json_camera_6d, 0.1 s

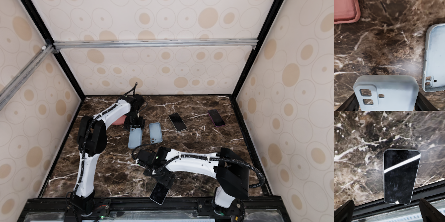R -36 325 773, -7 62 78, 89 40 -24, 94. L -185 114 967, 1 65 76, 100 -2 0, 74. Camera 885, 0 -64 -77
{"right": {"position": [-0.036, 0.325, 0.773], "rotation": [0.458, -0.678, 0.576, 0.886, 0.399, -0.235], "gripper": 0.094}, "left": {"position": [-0.185, 0.114, 0.967], "rotation": [-0.009, -0.757, 0.653, 1.000, -0.015, -0.003], "gripper": 0.074}}

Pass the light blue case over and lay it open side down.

{"right": {"position": [-0.019, 0.334, 0.775], "rotation": [0.458, -0.686, 0.565, 0.889, 0.348, -0.298], "gripper": 0.094}, "left": {"position": [-0.187, 0.119, 0.966], "rotation": [-0.017, -0.738, 0.674, 1.000, -0.013, 0.011], "gripper": 0.062}}
